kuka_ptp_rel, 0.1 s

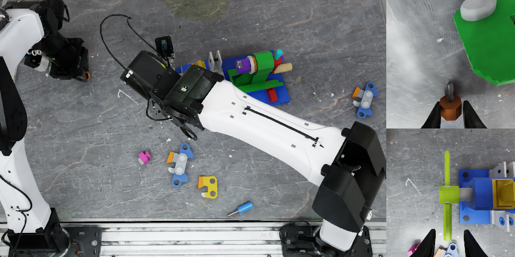R joints 56 112 95 -51 21 39, 307 42 149, 50 10 -86, 21 -98 1, 36. L joints 1 126 96 -60 10 -84, 422 283 26, 0 -18 -98, 100 -9 2, 28. Camera 3 6 815, 32 -1 -95, -1 -100 1

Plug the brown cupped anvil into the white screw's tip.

R: GRIP(36.2)
L: PTP_REL {A1 0.00, A2 0.07, A3 0.40, A4 -0.29, A5 0.00, A6 -0.01}
L: GRIP(22.3)
